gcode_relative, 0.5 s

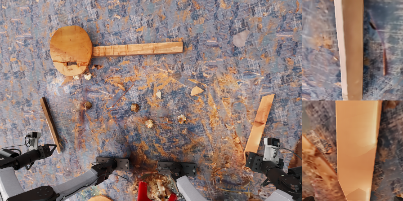R 120 -529 70, 1 1 -100, -20 -98 -1, 77. L 102 523 71, 0 0 -100, 25 -97 0, 56. Camera 452 -206 803, -11 19 -98, -2 -98 -19

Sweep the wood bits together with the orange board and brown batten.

T1 G91 G1 X-1.0 Y-1.0 Z-40.1 A0.1 B-0.1 C-0.8 S76.6
T2 G91 G1 X-0.8 Y1.2 Z-41.1 A0.3 B-0.3 C0.5 S55.3
